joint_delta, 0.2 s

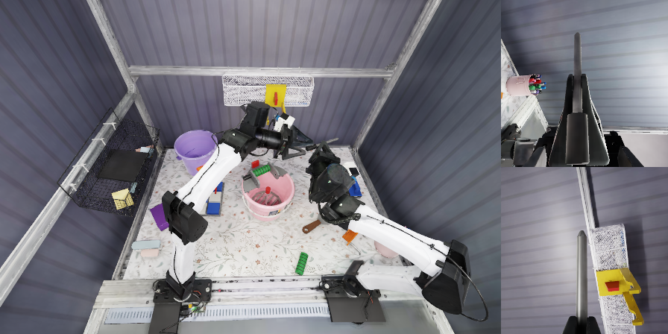R joints 44 68 55 25 57 92, 337 -179 414, 96 -25 11, 16 18 -97, 8. L joints -38 113 126 -33 56 -64, 319 -114 427, -9 -98 -20, -17 -18 97, 53. Camera -141 71 878, 64 -2 -76, -2 -100 1

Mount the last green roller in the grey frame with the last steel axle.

R500500500500500500492 L492510508510476491501
